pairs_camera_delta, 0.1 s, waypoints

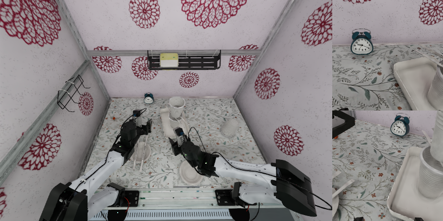R 42 151 687, -48 -41 78, 86 -38 33, 49. L -128 54 726, 25 -55 80, 97 12 -22, 75. Camera 800, 0 -64 -77

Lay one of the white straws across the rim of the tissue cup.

R: position x=-81 y=+47 z=+30 rotation rx=-9.4 ry=+14.0 rz=+4.7 grip=-7 | L: position x=-113 y=+37 z=-13 rotation rx=-18.5 ry=-11.4 rz=-9.7 grip=-12
